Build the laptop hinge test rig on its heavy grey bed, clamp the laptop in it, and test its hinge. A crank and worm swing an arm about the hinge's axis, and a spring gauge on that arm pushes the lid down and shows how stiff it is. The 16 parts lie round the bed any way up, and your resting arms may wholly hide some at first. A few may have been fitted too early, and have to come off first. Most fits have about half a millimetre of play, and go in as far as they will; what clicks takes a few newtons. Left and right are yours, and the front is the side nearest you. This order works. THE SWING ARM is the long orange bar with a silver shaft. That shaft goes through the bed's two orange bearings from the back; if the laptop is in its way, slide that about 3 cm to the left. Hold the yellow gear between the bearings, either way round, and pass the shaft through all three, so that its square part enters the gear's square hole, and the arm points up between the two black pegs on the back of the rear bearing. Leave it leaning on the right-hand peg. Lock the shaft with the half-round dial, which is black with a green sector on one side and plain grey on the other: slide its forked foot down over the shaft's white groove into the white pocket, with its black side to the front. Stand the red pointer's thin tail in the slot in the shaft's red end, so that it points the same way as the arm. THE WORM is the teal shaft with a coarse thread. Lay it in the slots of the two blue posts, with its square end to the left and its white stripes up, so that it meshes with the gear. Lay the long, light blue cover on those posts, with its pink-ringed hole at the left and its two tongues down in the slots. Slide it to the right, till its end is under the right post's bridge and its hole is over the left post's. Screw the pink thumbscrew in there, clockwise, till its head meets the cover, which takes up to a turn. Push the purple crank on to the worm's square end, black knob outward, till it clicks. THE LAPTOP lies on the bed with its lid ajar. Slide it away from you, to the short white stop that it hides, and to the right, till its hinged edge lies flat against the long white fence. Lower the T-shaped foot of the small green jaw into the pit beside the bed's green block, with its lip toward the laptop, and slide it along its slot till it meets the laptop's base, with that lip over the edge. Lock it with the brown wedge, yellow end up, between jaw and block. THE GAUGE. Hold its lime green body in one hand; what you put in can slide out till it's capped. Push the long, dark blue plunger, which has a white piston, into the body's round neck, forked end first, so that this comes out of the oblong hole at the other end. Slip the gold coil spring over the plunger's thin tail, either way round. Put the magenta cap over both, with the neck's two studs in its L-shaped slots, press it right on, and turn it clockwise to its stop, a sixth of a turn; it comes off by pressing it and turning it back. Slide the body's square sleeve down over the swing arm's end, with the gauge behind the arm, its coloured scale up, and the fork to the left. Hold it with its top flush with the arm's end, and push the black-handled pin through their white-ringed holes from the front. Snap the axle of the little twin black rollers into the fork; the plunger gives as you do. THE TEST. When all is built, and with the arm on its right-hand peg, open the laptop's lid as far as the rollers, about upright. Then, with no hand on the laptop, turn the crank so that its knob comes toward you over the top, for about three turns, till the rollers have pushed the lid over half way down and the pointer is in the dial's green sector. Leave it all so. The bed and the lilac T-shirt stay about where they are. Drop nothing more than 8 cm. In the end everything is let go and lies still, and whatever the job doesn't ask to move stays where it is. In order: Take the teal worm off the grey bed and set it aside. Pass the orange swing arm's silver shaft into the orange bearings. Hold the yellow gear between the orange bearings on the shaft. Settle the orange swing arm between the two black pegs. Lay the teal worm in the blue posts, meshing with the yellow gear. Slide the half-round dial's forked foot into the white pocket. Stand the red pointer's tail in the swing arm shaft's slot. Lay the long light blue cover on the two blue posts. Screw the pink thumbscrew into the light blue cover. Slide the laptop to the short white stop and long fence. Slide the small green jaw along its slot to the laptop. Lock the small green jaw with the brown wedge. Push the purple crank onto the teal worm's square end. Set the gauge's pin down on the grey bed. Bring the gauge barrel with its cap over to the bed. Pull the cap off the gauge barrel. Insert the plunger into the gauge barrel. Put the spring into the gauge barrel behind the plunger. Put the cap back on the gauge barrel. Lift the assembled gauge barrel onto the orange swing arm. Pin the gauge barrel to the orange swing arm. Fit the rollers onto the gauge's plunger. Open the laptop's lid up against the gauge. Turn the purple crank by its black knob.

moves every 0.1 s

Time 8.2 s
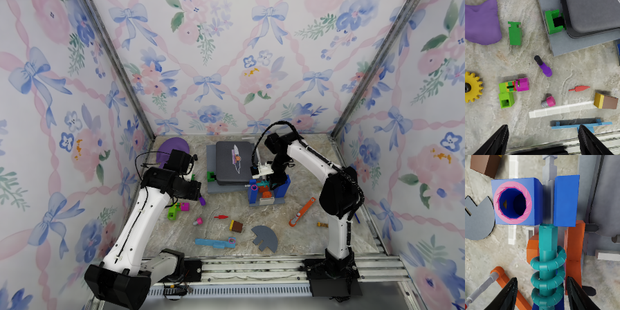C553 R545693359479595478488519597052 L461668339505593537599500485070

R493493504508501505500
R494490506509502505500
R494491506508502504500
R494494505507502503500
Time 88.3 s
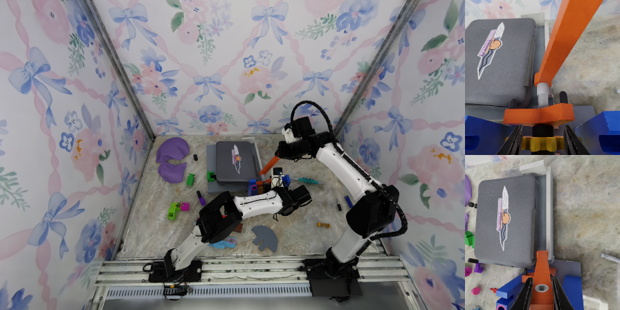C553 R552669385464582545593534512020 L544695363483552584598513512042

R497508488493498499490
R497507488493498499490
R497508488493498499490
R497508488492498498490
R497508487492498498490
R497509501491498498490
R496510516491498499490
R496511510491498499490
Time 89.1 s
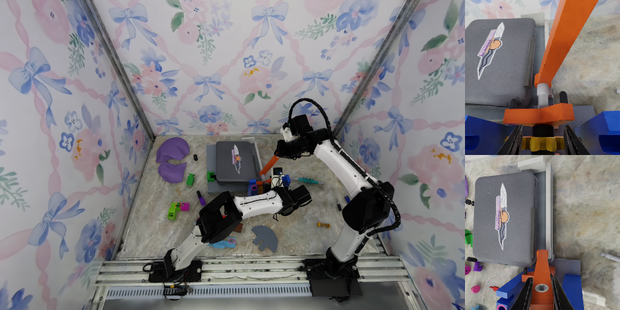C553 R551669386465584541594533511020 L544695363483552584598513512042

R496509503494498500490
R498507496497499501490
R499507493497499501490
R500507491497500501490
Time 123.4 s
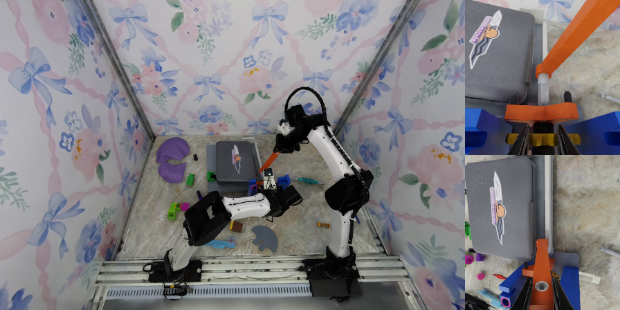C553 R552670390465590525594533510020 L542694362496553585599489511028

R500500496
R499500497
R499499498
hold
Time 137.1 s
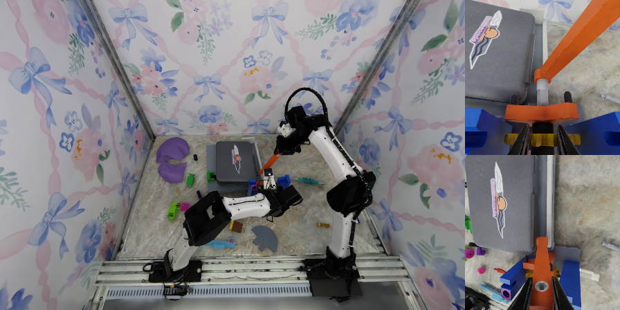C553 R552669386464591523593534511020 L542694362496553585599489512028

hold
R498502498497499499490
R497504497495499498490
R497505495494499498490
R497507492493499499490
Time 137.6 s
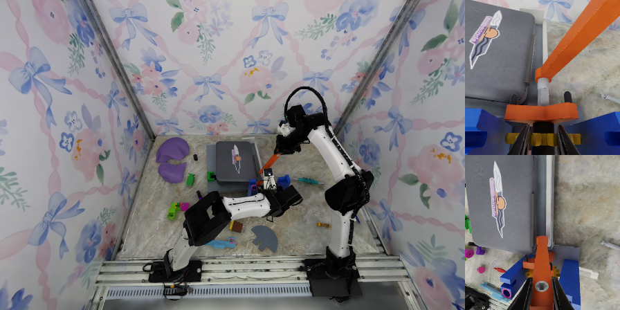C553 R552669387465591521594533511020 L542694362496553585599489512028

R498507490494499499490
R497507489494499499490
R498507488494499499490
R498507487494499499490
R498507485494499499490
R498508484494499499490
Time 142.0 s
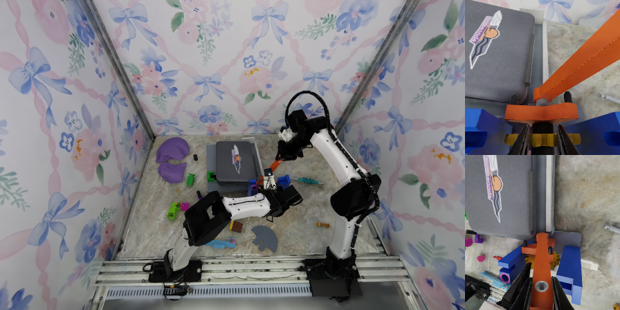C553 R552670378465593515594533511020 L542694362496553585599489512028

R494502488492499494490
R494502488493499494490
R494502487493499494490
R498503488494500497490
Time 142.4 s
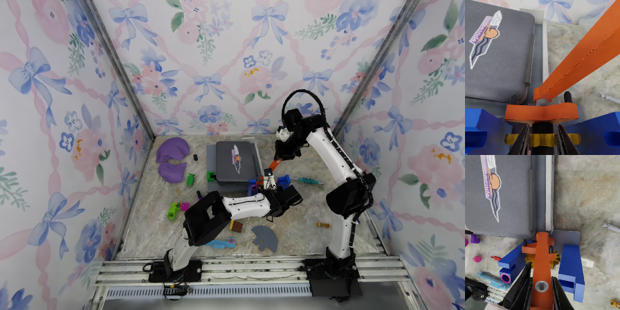C553 R551669378470594514595529511020 L542694362496553585599489512028

R502504488493500499490
R505505488493500502490
R507507487493500504490
R505506486493500502490
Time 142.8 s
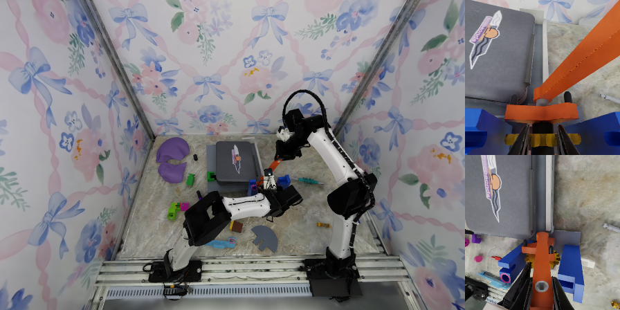C553 R552669378468594514594531511020 L542694362496553585599489512028

R500505484493499500490
R499504484493499498490
R499504484493499498490
R499504484493499498490
R499504484493499498490
R499504484493499498490
R499504485493499498490
R499504484493499498490
R499504484493499498490
R500502493496500499490
R502500502500501500490
R502500502
hold
R500501498498500500490
R499501495497499500490
R499502492495499499490
R500503490494499499490
R500504487493499499490
R500504485492499499490
R500505483491499499490
R500505482490499499490
R500505482490499499490
R500505482490499499490
R500505482490499499490
R500505482490499499490
R500505482490499499490
R500505482490499499490
R500505482490499499490
R500505482490499499490
R502506486492499499490
R503506490493500498490
R504506493494500498490
R504506494494500498490
R504507497495500498490
R505507499497500497490
R505507502498501497490
R505508504498501497490
R505508504498501497490
R506508504498501497490
R506508504498501497490
R505508504498501497490
R505508504498501497490
R505508504498501497490
R505507504498501497490
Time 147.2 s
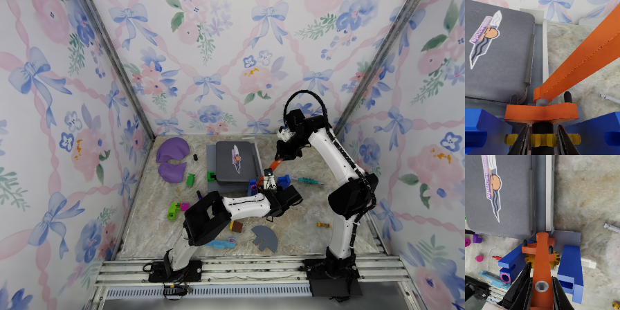C553 R552670378467593514594532510020 L542694362496553585599489512028

R504507503499500497490
R504506504
R503506504
R503506504
R503506503
R503506503
R502506502
R503506502
R502505502
R502505502
R502505502
R502505502
R501503500499500499490
R500501499499500500490
R497500497499499501490
R495498495
R494496494499499503490
R494494493499499503490
R494493492498499504490
R493491491498499505490
R492489490498499506490
R491487490499499506490
R491487490499499506490
R491487490499499506490
R491487490499499506490
R491488490499499506490
R491488490499499506490
R492488491499499506490
R492488491499499506490
R492489491499499506490
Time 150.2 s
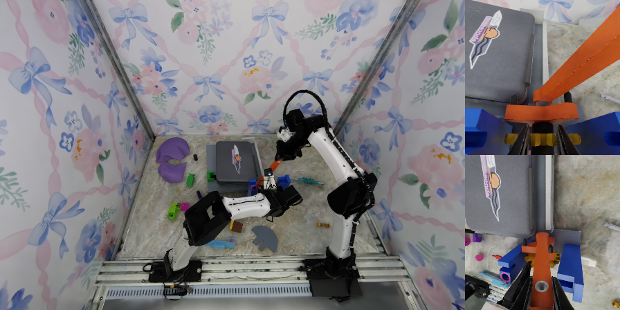C553 R552670378467594513594532510020 L542694362496553585599489512028

R492489491499499506490
R492489492499499506490
R492489494500499506490
R493490495500499505490
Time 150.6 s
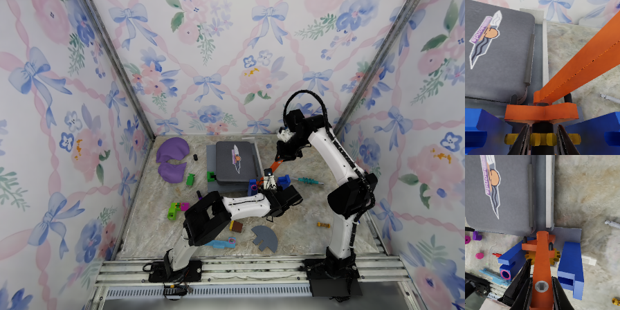C553 R552669377467594512594532510020 L542694362496553585599489512028

R493490496500499505490
R493491496500500505490
R493491497500500505490
R493491497500500505490
R495493497500500504490
R496494497500500503490
R498495498
R500496498500500501490
R502498498
R503499498499500500490
R504500498
R505501498499500498490
R504501496
R503501495
R503501493
R503501492
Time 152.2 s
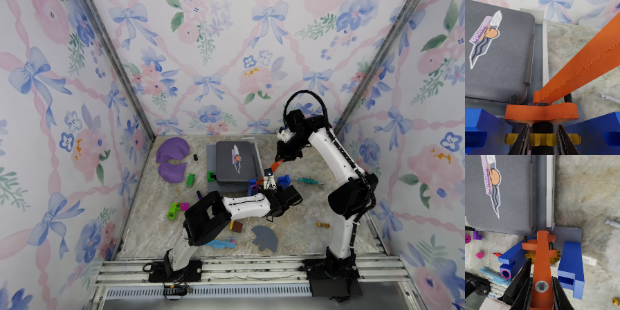C553 R552669377467594512594532510020 L542694362496553585599489512028

R503501493
R503501493
R503501493
R503501492498499498490
R503501493498499498490
R503501493498499498490
R503501492498499498490
R503501493498499498490
R503502498499500499490 L500500500500500499506
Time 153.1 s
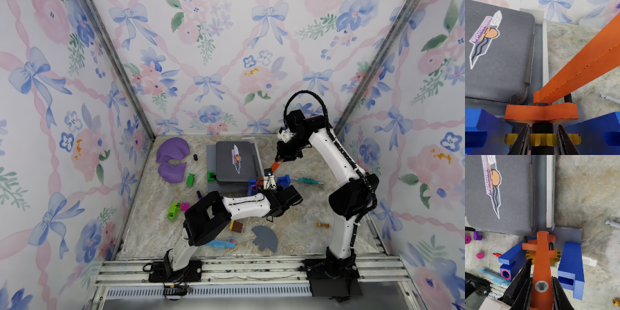C553 R552669377467593512594532510020 L542694362496553585599489512029

R503502502499501500490 L500500500500500499506
R503502502 L501497496
R503502502 L501495493
R503502502 L501494492
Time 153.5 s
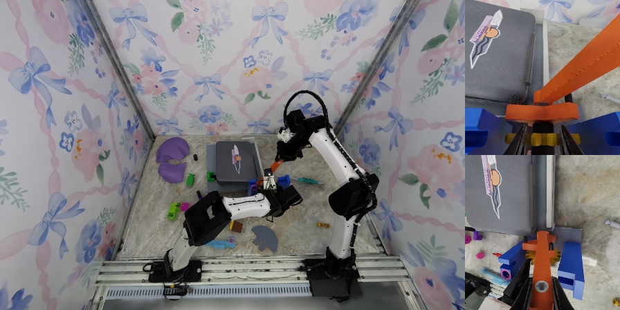C553 R552669377467593512594532510020 L541694362495553585599489512033

R503502502 L500491493
R503502502 L501489491
R503502502 L501486491
R503502502 L501484492
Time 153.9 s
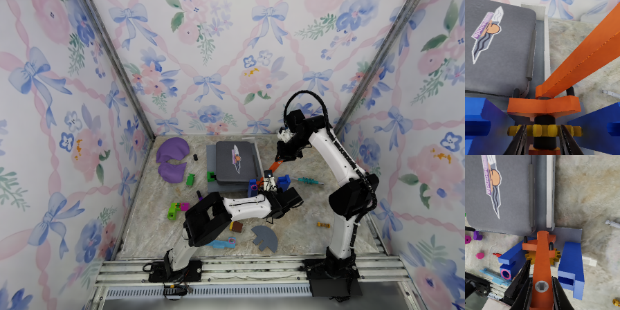C553 R552669377467593512594532510020 L541695360495554584599491512033

R503502502 L500482493
R503502502 L501479494
R503502502 L501479496502500497500
R503502502 L502478497503500497500
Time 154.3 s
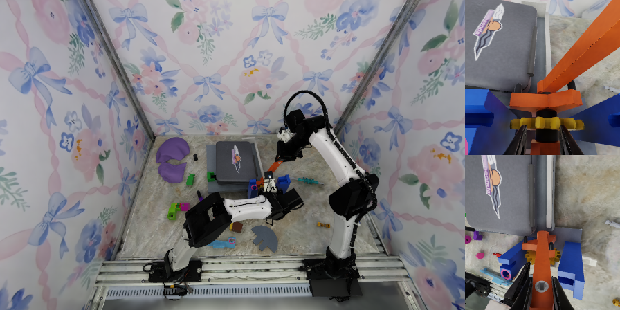C553 R552669377467593512594532510020 L541696359494555583599492512033

R503502502 L502478499503500497500
R503502502 L502479499503500497500
R503502502 L502479499503500497500
R503502502 L502479499503500496500
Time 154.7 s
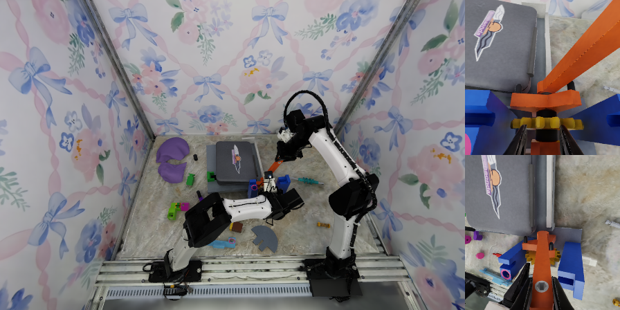C553 R552669377467593512594532510020 L541694358495555583599492512033

R503502502 L502481499503500497500
R503502502 L501486500502500498500
R503502502 L500495500
R503502502 L499502500
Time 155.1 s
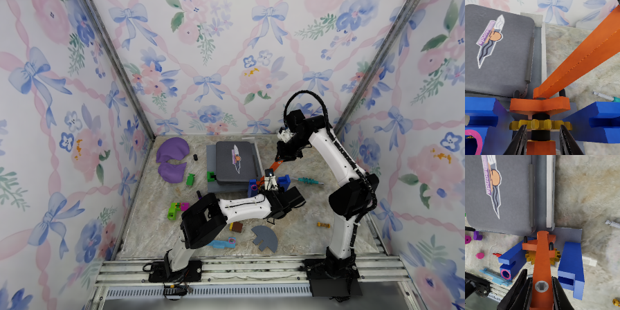C553 R552669377467593512594532510020 L542689358497553585599488511033

R503502502 L498504500
R503502502 L499504500
R503502502 L499504500
R503502502 L499504500
R503502502 L499503500
R503502502 L499503500
R503502502 L499503500
R503502502 L499503500
R503502502 L499503500
R503502502 L499503500
R503502502 L499503500
R503502502 L499503500
R503502502 L499503500
R503502502 L500502500
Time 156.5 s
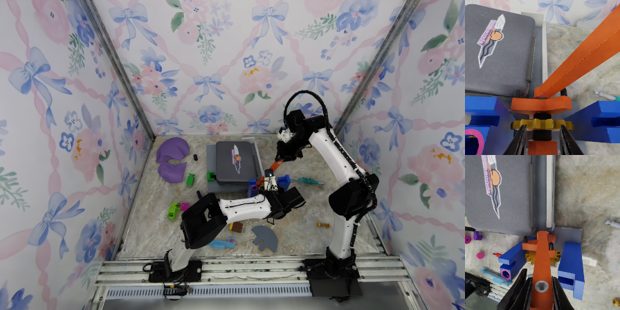C553 R552669377467593512594532510020 L542690358496553585599489511033

R503502502
R503502502
R503502502
R503502502 L500497493
R503502502 L500494486500500502500
R503502502500501500514 L495483476495504504500
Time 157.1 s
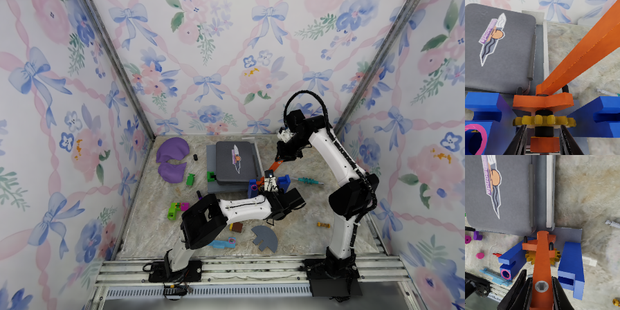C553 R551669376465593512594534510021 L541691356495554584599492511033

R503502502 L490470469491508504500
R508504503500501500500 L476453473484517505500
R521517516503502494490 L466440477478526504500
R525527522503502491489 L454446478475536504500
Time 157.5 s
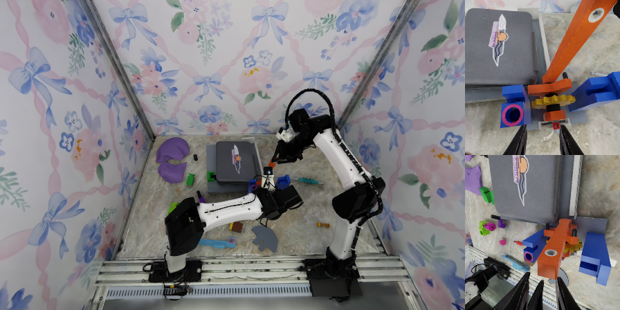C553 R547663370452587506587548509026 L534676349505564577600495497033

R527530524504503489494 L444463478473544506500
R526527526506502487500 L441486473478550505500
R524524526508501486500 L445496469482554501500
R523523526508501486500 L448502468493553494500
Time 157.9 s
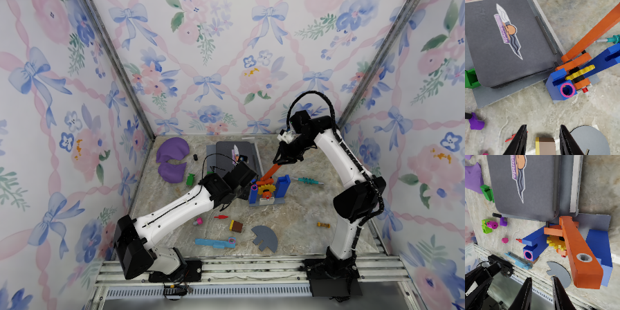C553 R548664370449586503586550507022 L508669346526579556593494464033

R524523526508502485500 L452497471502550488500
R524523526508502485500 L457498475513543484500
R524523524507502485500 L463495481522538482500
R522522520506502485500 L474496486526530484500
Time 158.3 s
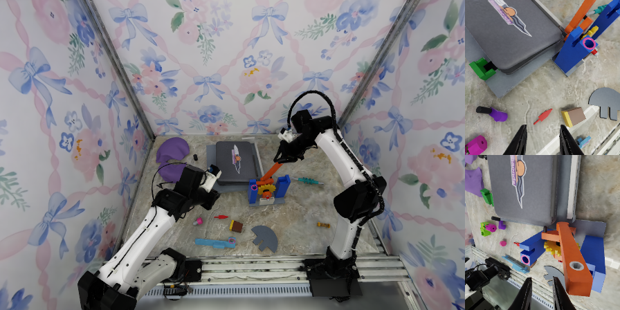C553 R549665373450586507586549510022 L484674339546573550580489441033

R519520516504503486500 L481495490528525486500
R516518512502503487500 L493490495525520489500
R515516509501503488500 L500488497522516491500
R515516507500503488500 L508483500517514493500
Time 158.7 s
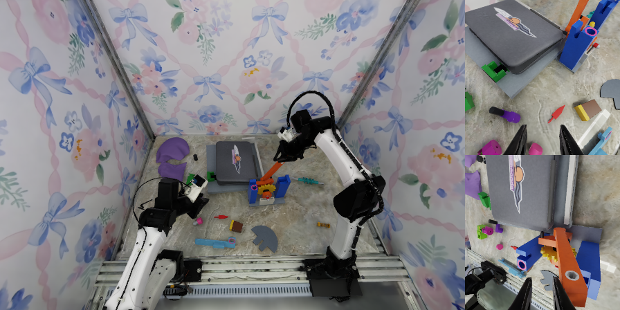C553 R549666375451587509587548512022 L476678336555562556574495433033

R516514506500503488500 L512483501513512494500
R517513505500504489500 L513483502510510495500
R518512505500504489500 L511485502508508495500
R518512504500504489500 L510486502507507495500
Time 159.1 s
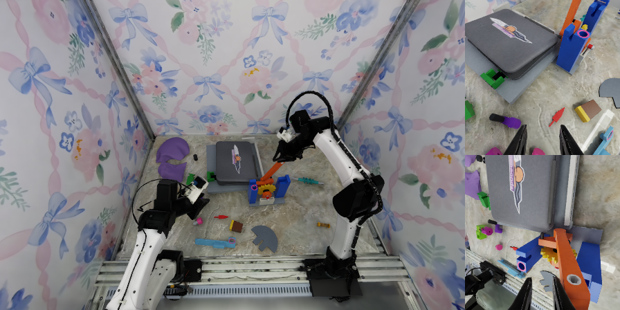C553 R549667375451587509587548513022 L477677336558559556570498429033

R518511504500504489500 L510486501506506495500
R518511504500504489500 L508488501505505495500
R518512504500504489500 L506492500503504496500
R518511504500504489500 L504494500502502498500
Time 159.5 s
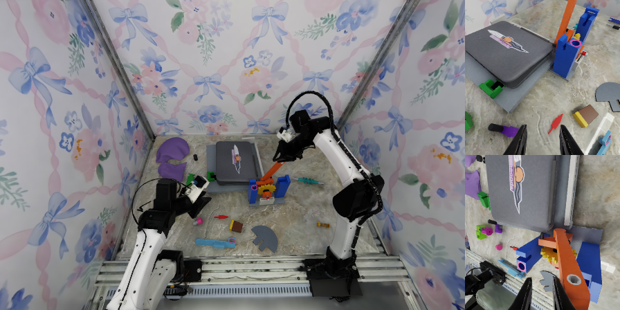C553 R549667375451587509587548513022 L479674336563554556567499426033

R518511504500504489500 L502497500
R518512504500504489500
R518511504500504489500
R518512504500504489508
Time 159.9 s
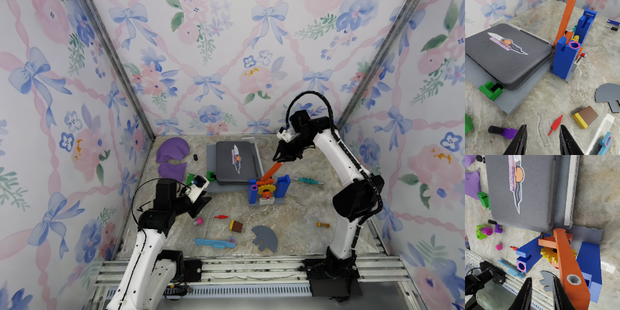C553 R549667375451587509587548513023 L479674337563553556567499426033

R518512504500504489508
R519512504500504489505
R521513504499505489500
R521513504499505489500
R521513504499505489500
R521513504499505489500
R521513504499505489500
R521513504499505489500
R521513504499505489500
R521513504499505489500
R521513504499505489500
R521512504499505489500
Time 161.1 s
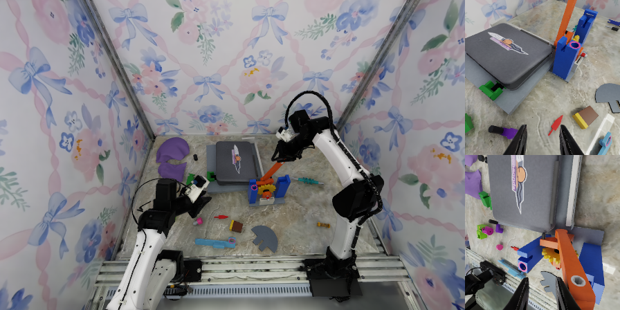C553 R548666375451587509587548514029 L479674337563553557567499426033

R521513504499505489500
R508503501499502494500
R494494499500499500500
R492480499
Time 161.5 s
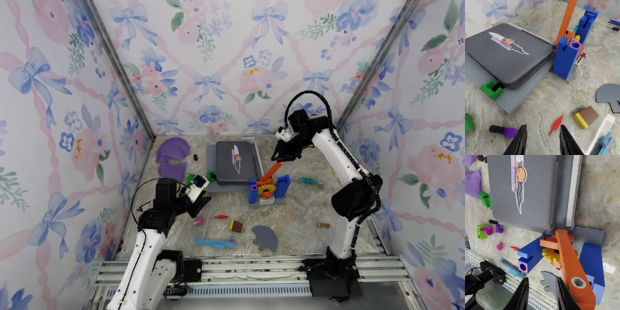C553 R548666376451587509587548514029 L479673337563554557568499426033

R491466498
R495468496
R497477488
R498489482496500499500
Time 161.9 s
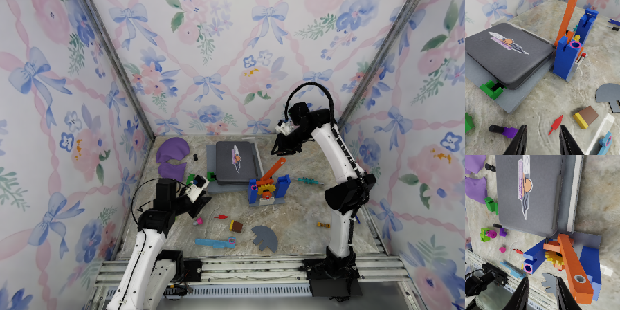C553 R547661379452587511587547514029 L479674337563554557568499426033

R497491485
R496490489
R495490491
R496490493
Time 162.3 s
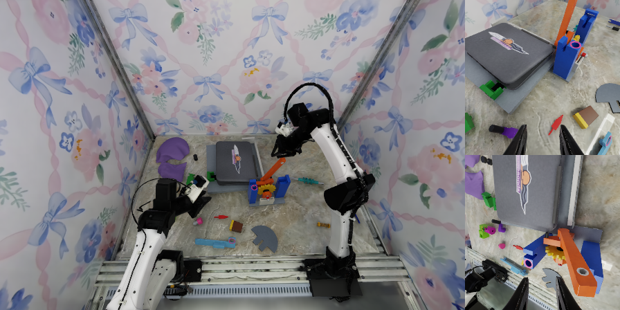C553 R547661376453588508588546514029 L479674337563554557568499426033

R498491496
R500492498
R500493499
R500494499
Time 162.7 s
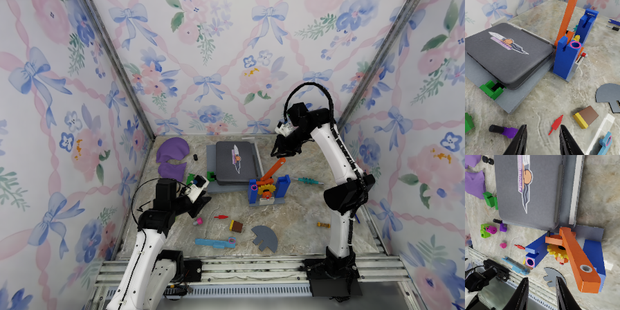C553 R546660376453588508588546513029 L479674337563554557568499426033

R500495499
R500495499
R500496499
R500496499
R500497499
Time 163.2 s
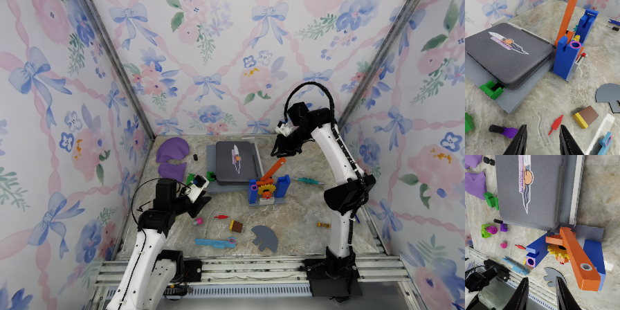C553 R546659376452588509588546513029 L479674337563554557568499426033

R500498499
hold
hold
R499502501
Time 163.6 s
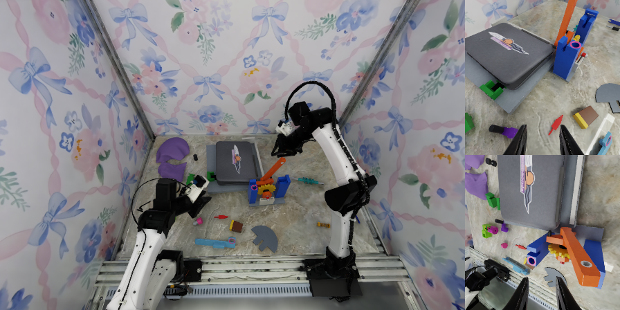C553 R546658375452587509587546514029 L479674337563554557568499426033

R499502501
R499502501
R500502501
R500502501
R499502501
R508499503505496498500 L510499506494502497466
R516496505510492496500 L521497513488503495466
R530491507518484491526 L537494525477503493486
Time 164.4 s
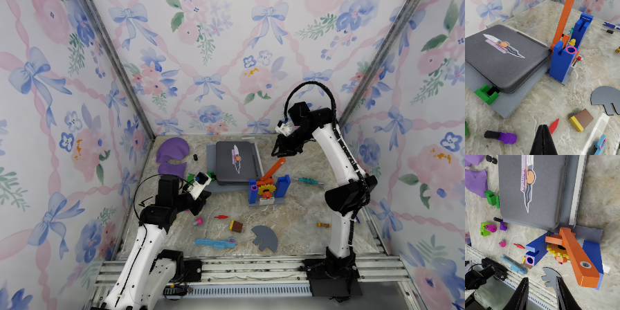C553 R547658375453588510587545519035 L483672339566555551565493424000

R541484509526479487526 L547497533468502492500
R554480511532473482514 L554498540462498494500
R560481512535468477500 L557502540457494496500
R563500514530465472500 L558510539457491499500
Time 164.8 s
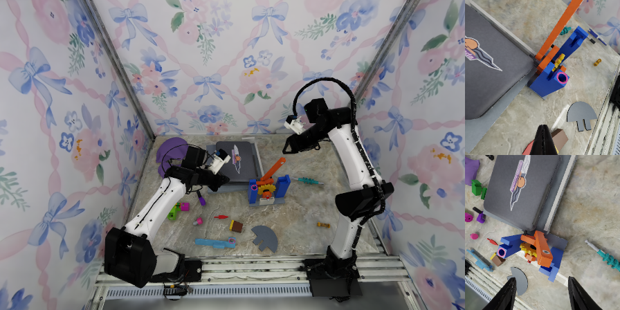C553 R562653377460589524583524549055 L502670355571565528561462431000

R564519515524463468500 L557523537456488502500
R560543515513465469500 L552539533456486505500
R555557515506467471500 L549549531457485508500
R548564514500469475500 L544555528460484510500
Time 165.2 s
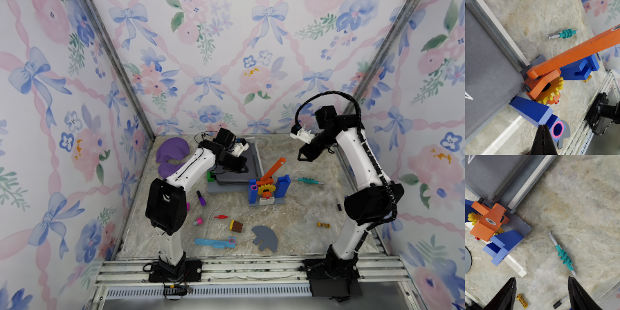C553 R579666379476595522566500575055 L522679370568573508568441456000

R544566512497471478500 L542559527462484512500
R541569511494472482500 L537559523465485513500
R539578510489474483500 L534557520467486513500
R537579507486476486500 L524550511473488512500
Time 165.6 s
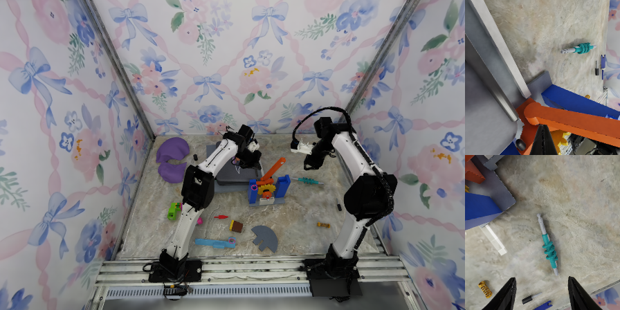C553 R590685381487599510544497590055 L538694384563577496575437481000

R535576505485477488500 L516542503479491510500
R532565502487480490500 L505533491483494509500
R529556499488482492500 L500526488487496507500
R522543496490486494500 L494522486489497507500
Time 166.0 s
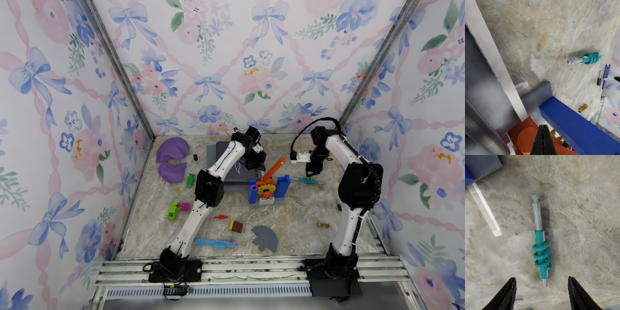C553 R597703384493600499528503596055 L543700386561579491578438492000

R518534495491490495500 L494519490492498506500
R513523493492494496500 L493517492493499505500
R511517492493496497500 L494513494495499504500
R509513492494498498500 L494512494495500504500
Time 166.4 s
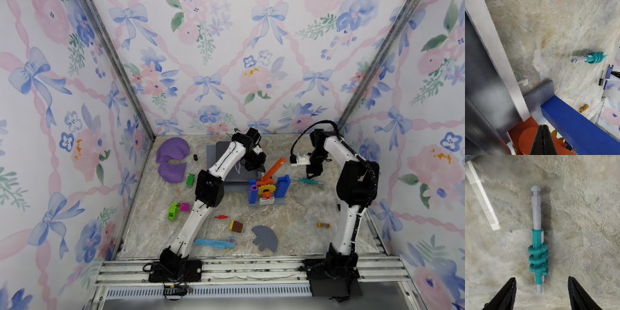C553 R599707384495600496522505598055 L543702385560579490579439494000

R509512492494499498500 L494513494495500504500
R509512492494499498500 L495511494496500503500
R508512492494499498500 L496512495496500503500
R507510492495499498500 L497509497497500502500
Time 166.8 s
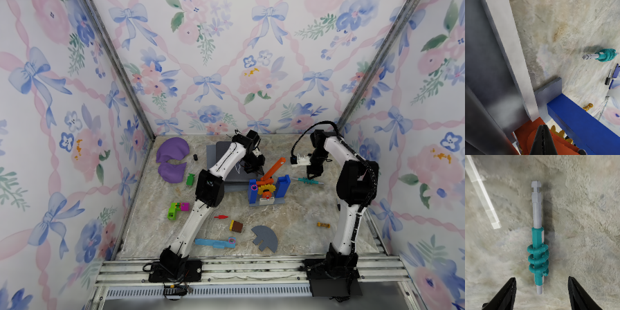C553 R600709384496600494521507598055 L541705383557581486581442497000

R504506493496500498500 L500498501
R502503494497500499500 L501497502
R500502494
R500502495 L499503500
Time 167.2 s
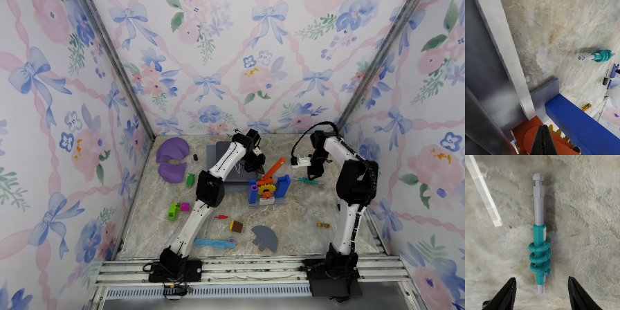C553 R601709383497600492521508597055 L542704383558581487581441496000

R500502496 L499504499
R500502498 L499503499
hold
hold
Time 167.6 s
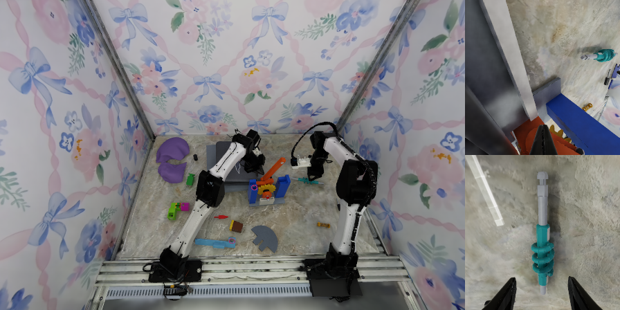C553 R601710382497600491521509597055 L542704383557581486581442497000

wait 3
L499500496
L499500493501500499500
L500494491
L502477496506499497500
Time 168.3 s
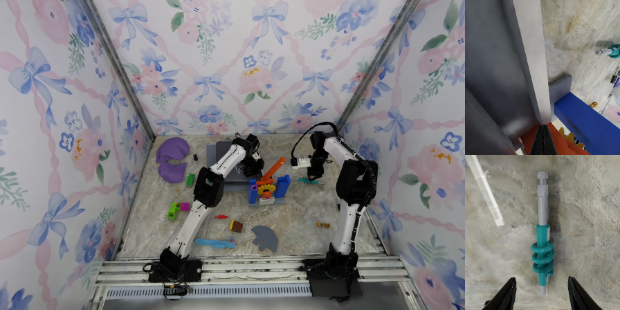C553 R601710382497600491521509597055 L541710380557580482582442499000

L504479496505499498500
L505480494504500498500
L505480489502500499500
L506481485500501499500
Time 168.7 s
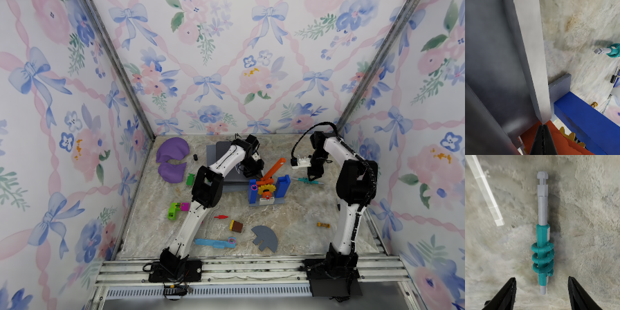C553 R601710382497600491521509597055 L541710379557580484581442498000

L506481483
L506481483499501499500
L505480485498501499500
L505480483497502499500
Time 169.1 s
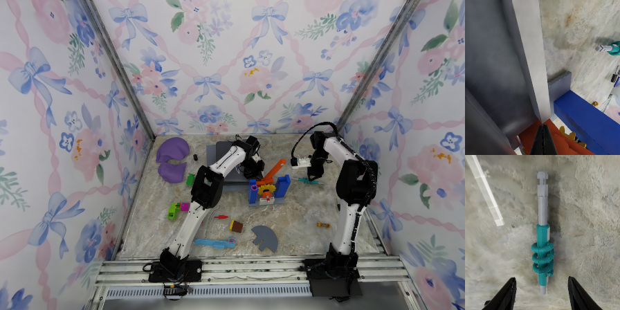C553 R601710382497600491521509597055 L541710378557580484581442498000

L505480483497502499500
L505480483497502499500
L505480483497502499500
L505480483497502499500
L505480483497502499500
L505480484497502499500
L505482484497502499500
L505486485497502499500
